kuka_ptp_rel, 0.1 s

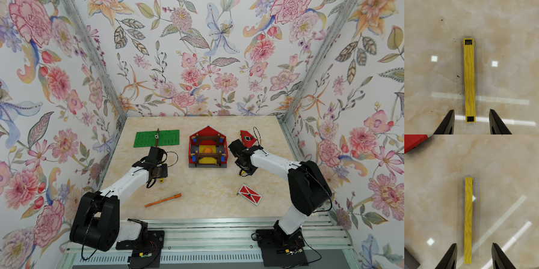R joints 29 98 64 -46 27 73, 326 -211 69, 35 -32 -88, -72 -70 -4, 37. L joints -14 78 43 -30 -7 -18, 299 255 68, 45 3 -89, 9 -100 2, 35. Camera -130 47 872, 65 -2 -76, -1 -100 1

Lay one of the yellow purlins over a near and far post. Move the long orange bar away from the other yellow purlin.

R: PTP_REL {A1 0.09, A2 -0.05, A3 0.08, A4 -0.08, A5 0.14, A6 0.14}
R: GRIP(37.8)
L: PTP_REL {A1 -0.17, A2 0.04, A3 0.03, A4 -0.05, A5 -0.07, A6 -0.15}
L: GRIP(36.1)
